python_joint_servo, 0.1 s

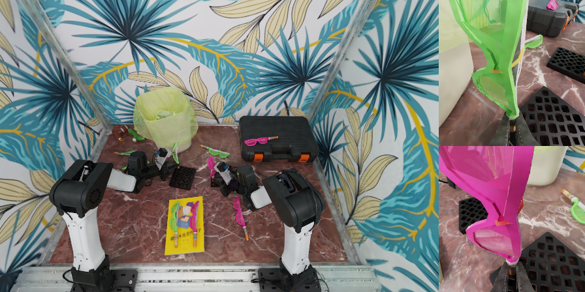R joints 23 114 38 49 -30 -12, 373 -58 36, 50 76 -41, 82 -57 -6, 9. L joints -7 122 51 44 44 15, 449 126 39, 53 -78 -34, -81 -58 8, 9. Camera -33 -62 793, 62 -2 -79, -1 -100 1
right.servo_j([0.393, 1.983, 0.666, 0.847, -0.527, -0.215])
right.gripper.move(0.009)
left.servo_j([-0.125, 2.131, 0.891, 0.767, 0.775, 0.271])
left.gripper.move(0.009)

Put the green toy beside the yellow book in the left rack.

right.servo_j([0.392, 2.046, 0.624, 1.037, -0.517, -0.215])
right.gripper.move(0.000)
left.servo_j([-0.124, 2.176, 0.855, 0.943, 0.770, 0.259])
left.gripper.move(0.000)
